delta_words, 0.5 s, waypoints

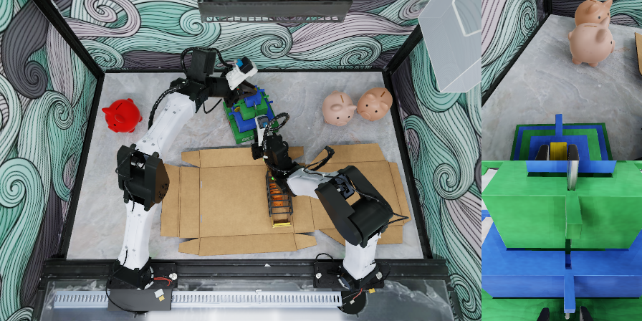R 58 831 413, -29 42 86, 95 0 32, 20. L 31 710 496, 84 47 27, 32 -2 -95, 12. Camera 893, 0 94 35, 100 0 0

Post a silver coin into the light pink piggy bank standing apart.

R left 1 down 1 away 7 tipaway 1 cw 1 tipleft 1 open 1 L left 1 down 1 tipaway 0 close 12
